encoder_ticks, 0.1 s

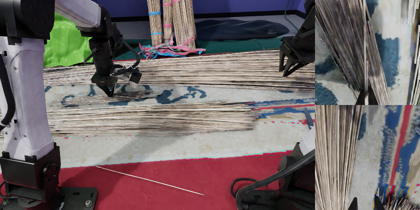R joints -20 108 91 -65 -4 62, 366 -372 110, 16 4 -99, -98 -13 -16, 18. L joints -10 116 81 -57 0 86, 364 190 21, -1 0 -100, -100 10 1, 3. Camera -164 6 432, 75 3 -66, 2 -100 -2
1815,3275,3079,1304,1998,2757,18,1938,3363,2973,1405,2053,3030,3

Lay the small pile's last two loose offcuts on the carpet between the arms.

1815,3275,3079,1304,1998,2757,18,1938,3365,2989,1387,2053,3030,0
